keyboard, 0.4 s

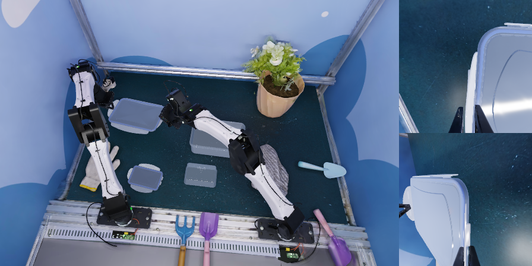R -145 901 628, -61 70 38, 67 71 -23, 2. L -392 908 691, 18 98 11, 96 -15 -23, 9. Camera 987, 2 85 52, 100 -2 0

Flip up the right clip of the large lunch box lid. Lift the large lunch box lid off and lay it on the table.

R> a3 f16 s12 i1 e1 x2 L> a3 f20 s12 i1 e1 x9
